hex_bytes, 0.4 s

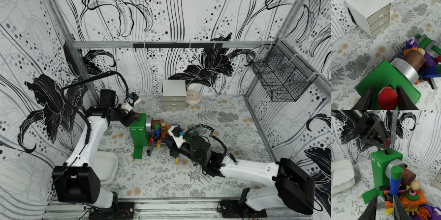R 3 654 378, -79 16 59, 60 0 80, 26. L -150 633 494, 52 69 50, 70 -2 -71, 33. Camera 884, 0 77 64, 100 0 0

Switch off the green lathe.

800800800800800800BCB7F38086417FB7FD7F8A9B
